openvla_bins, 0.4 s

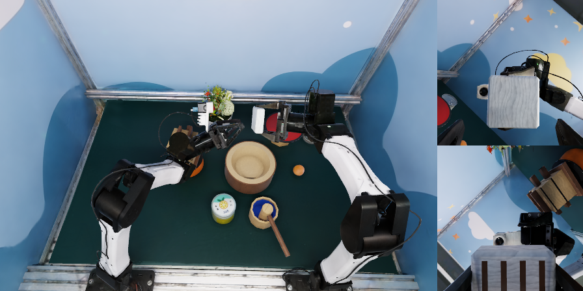R 125 -82 779, -92 -14 36, -5 97 25, 74. L 61 -64 777, 89 -44 -10, 1 24 -97, 93. Camera 901, 1 -56 -83

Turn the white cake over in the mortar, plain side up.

128 128 127 129 128 128 87 147 118 121 130 125 126 255
